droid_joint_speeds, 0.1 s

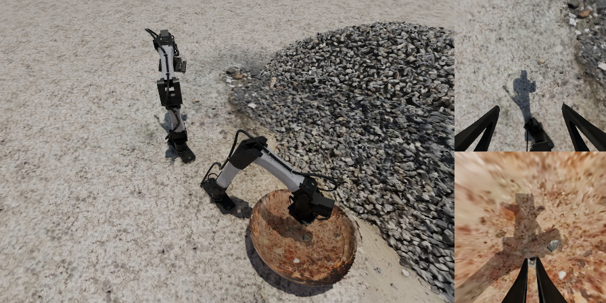R joints -62 111 84 -58 -6 -66, 193 -512 76, 15 -4 -99, 6 -100 5, 11. L joints 65 78 99 -84 7 12, 137 429 315, 29 38 -88, 78 -62 0, 92. Camera -350 -758 1087, 38 54 -75, 82 -57 0

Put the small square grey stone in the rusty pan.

[-0.03, 0.06, -0.07, 0.17, 0.02, -0.06, 0.94, 0.00, 0.00, 0.00, 0.00, 0.00, 0.00, 0.00]
